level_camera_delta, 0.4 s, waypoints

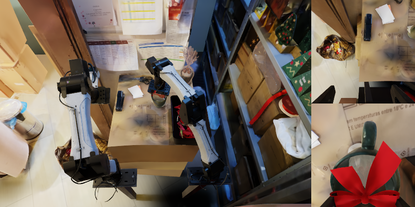R 19 799 592, -3 100 8, 97 4 -23, 70. L -246 620 437, -1 90 43, 100 0 3, 79. Camera 921, 0 83 55, 100 0 0

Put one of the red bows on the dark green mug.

R500497504505502502497 L500500500500500500501
